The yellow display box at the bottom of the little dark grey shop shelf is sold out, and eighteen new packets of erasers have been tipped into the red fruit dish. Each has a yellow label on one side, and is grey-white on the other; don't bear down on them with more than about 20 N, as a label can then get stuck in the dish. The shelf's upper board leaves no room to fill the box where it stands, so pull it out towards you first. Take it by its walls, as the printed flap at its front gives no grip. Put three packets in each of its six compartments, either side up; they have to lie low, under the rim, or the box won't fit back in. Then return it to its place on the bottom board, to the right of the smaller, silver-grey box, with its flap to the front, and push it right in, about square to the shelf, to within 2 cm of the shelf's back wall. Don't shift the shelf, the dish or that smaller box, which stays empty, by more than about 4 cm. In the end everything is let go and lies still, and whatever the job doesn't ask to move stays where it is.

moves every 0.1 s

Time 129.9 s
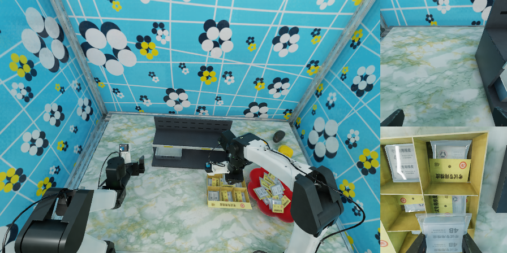C548 R549683338501600497508503600035 L440680365502541591600500498093

R492506509503494500500
R494502509503496501500
R496499507502497501500
R497499506
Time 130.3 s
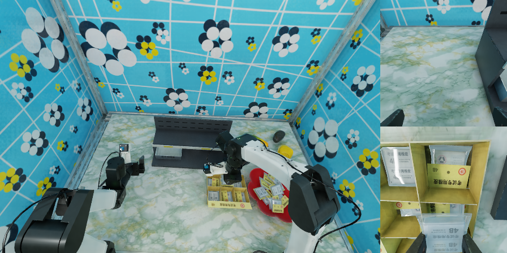C548 R547684339501600498505502600035 L440680365502541591600500498093

R497499506
R497499506
R498498505
R499499503
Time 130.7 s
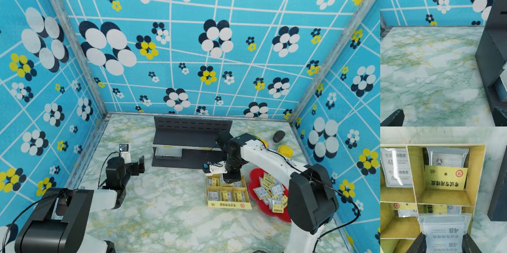C548 R547684340501600499503501600035 L440680365502541591600500498093

R500499502
hold
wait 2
R501504501
R501508501
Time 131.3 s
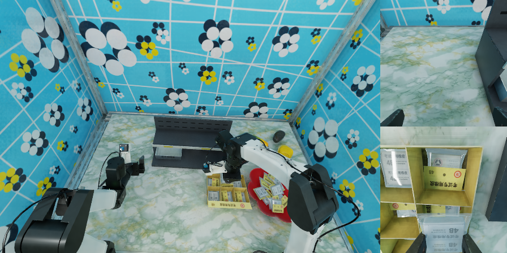C548 R547684340500600500503500600035 L440680365502541591600500498093

R501512501
R502515499
R503516497
R504517495
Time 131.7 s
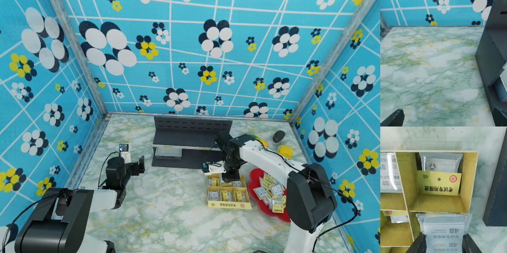C548 R546686342499600501503499600036 L440680365502541591600500498093

R504514495
R505514493
R505514493498501499514
R505514493498501499507
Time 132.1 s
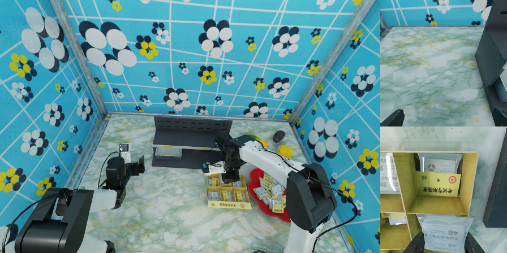C548 R546687342499600502503498600043 L440680365502541591600500498093

R505511494
R505510493497501498500
R505510492497501498500
R505510492497501499500
R505510492497501499500
R505510492496501498500
R505510492496501498500
R505510492496501498500
R505510493497501499500
R504510493497501499500
R504510493497501499500
R505510492497501499500
R505510492497501499500
R502505496498501499500
R500499500500500500500
R500499500500500500495
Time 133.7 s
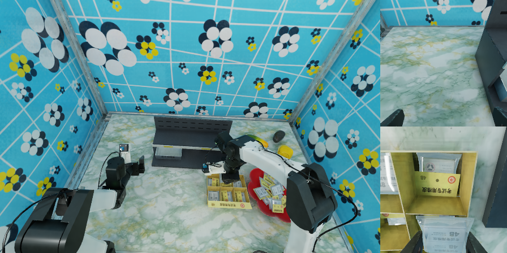C548 R546686342499600502503498600042 L440680365502541591600500498093

R500500501501500500495
R500500501501501500494
R500501500500501500494
R501501500500501500494
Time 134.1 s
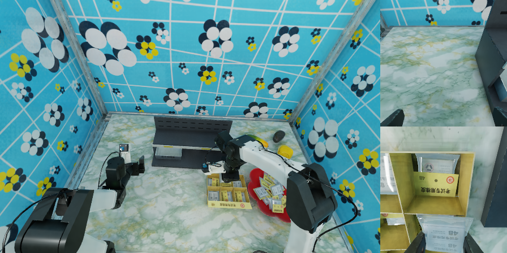C548 R546686342499600503503497600037 L440680365502541591600500498093

R500501500500501500494
R500501500500500500507
hold
R502496498
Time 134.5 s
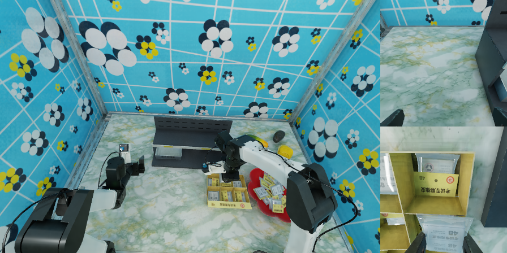C548 R546686342499600503503497600037 L440680365502541591600500498093

R502492497499501500500
R504491495497501499500
R506490493496501499500
R505492493497501499500
R504495492497500499500
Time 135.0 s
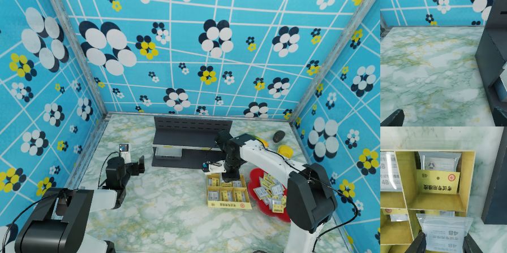C548 R546685342500600501502499600037 L440680365502541591600500498093

R503495494
R503495495
R503495496
R502495496
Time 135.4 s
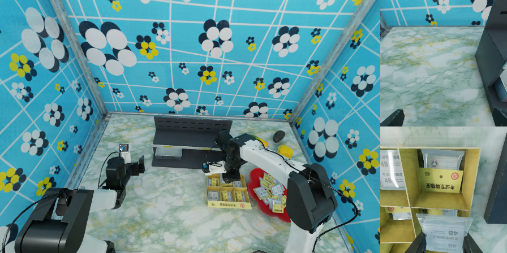C548 R547685341501600500502500600037 L440680365502541591600500498093

R501495497
R500496498
R500496500
R499496500
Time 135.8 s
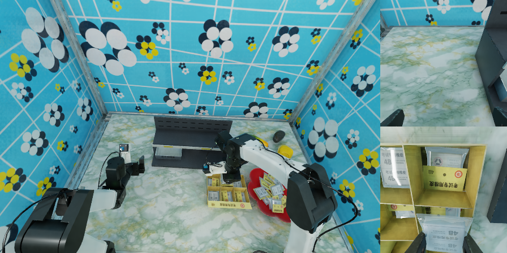C548 R547685340501600499502501600037 L440680365502541591600500498093

R499496501
R499497501
R499497500
R499498500
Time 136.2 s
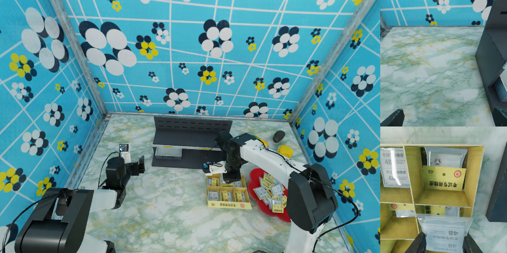C548 R547684340501600499502501600037 L440680365502541591600500498093

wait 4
R500504499
R501507499
R501508499500501500500
R501511499
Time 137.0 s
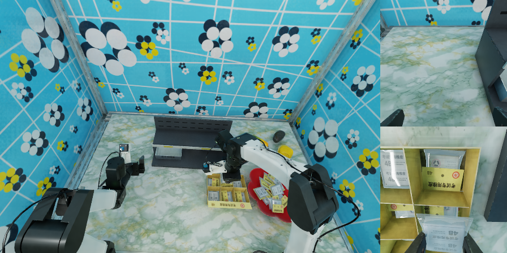C548 R546684341500600500502500600037 L440680365502541591600500498093

R502513498
R502513497
R502514497
R502515498
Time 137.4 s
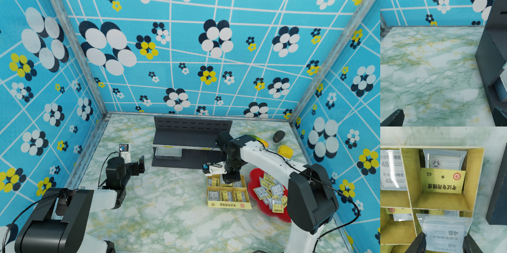C548 R547686340500600501502499600037 L440680365502541591600500498093

R502514498
R501512498
R502511498
R502510498
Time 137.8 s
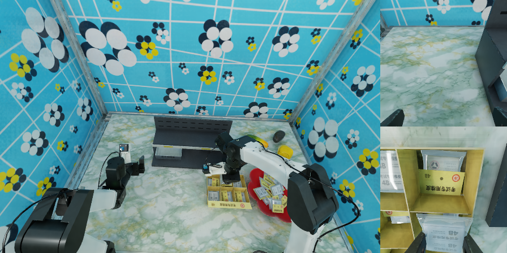C548 R546687341499600501503499600037 L440680365502541591600500498093

R502510497
R502510496
R502509497
R502507498
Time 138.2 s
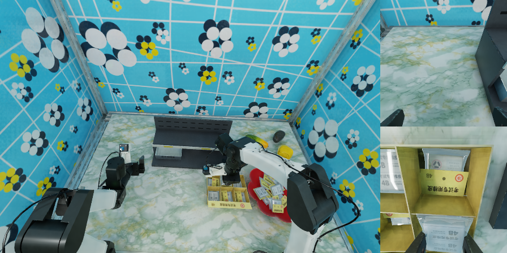C548 R547688340500600501503499600037 L440680365502541591600500498093

R501505500
R501504500
R501503499
R501503499
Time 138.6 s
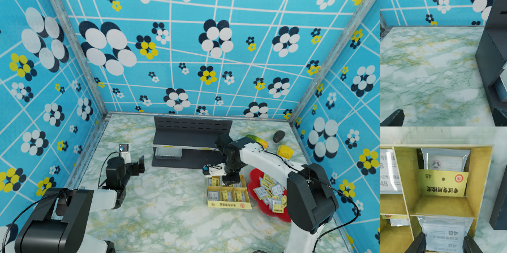C548 R547688340500600501503499600037 L440680365502541591600500498093

R501502499
hold
hold
hold
hold
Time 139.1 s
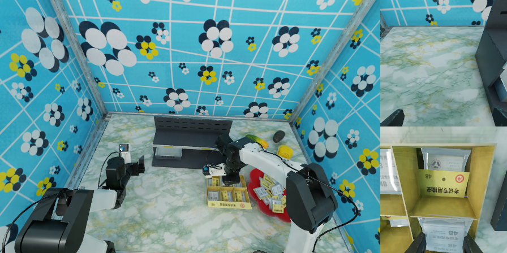C548 R547689340500600500503500600037 L440680365502541591600500498093

R500500500500500500514
R500500499500500500508
hold
hold
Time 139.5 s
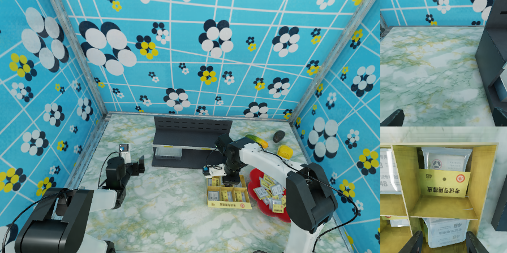C548 R547689340500600500503500600046 L440680365502541591600500498093

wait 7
R500491501
R500482501
R502472500500502500500
R504462501501503501500
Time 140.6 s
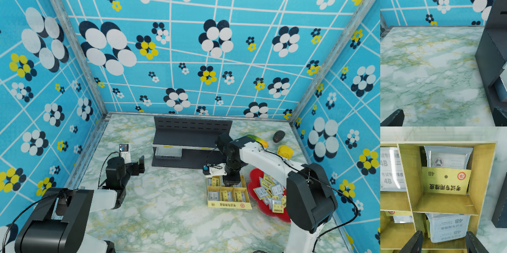C548 R547687340501600499504501600045 L440680365502541591600500498093

R516464498504511502500
R528469495505518503500
R545476490508528505500
R555485487509536505500
